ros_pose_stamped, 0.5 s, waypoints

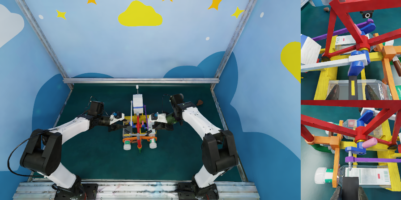R 298 -103 138, -1 70 -71, 99 9 8, 21. L 326 82 122, 14 -87 -48, -99 -7 -15, 35. Camera -99 -61 871, 63 -1 -78, -1 -100 0
right_pose: {position: {x: 0.2985, y: -0.1026, z: 0.1381}, orientation: {x: -0.614, y: -0.694, z: -0.279, w: 0.254}}
right_gripper: {position: 0.0214}
left_pose: {position: {x: 0.3262, y: 0.0822, z: 0.1222}, orientation: {x: 0.602, y: -0.613, z: 0.416, w: 0.298}}
left_gripper: {position: 0.0352}

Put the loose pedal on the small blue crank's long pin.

right_gripper: {position: 0.0105}
left_pose: {position: {x: 0.3274, y: 0.0759, z: 0.1078}, orientation: {x: 0.610, y: -0.609, z: 0.407, w: 0.302}}
left_gripper: {position: 0.0354}
